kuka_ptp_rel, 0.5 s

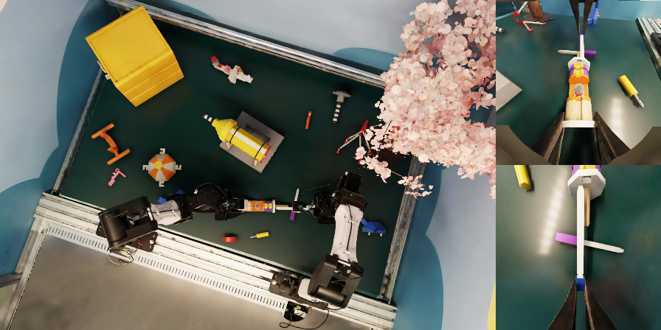R joints -3 101 64 -62 -18 -110, 270 -267 42, -13 33 -94, 96 28 -3, 11. L joints -51 105 29 45 20 11, 210 -40 23, 25 -83 -51, -96 -29 0, 44. Camera 173 -67 1404, 12 4 -99, 30 -95 0

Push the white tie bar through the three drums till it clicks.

R: PTP_REL {A1 0.00, A2 -0.07, A3 -0.02, A4 -0.01, A5 0.00, A6 0.00}
R: GRIP(0.0)
L: GRIP(0.0)
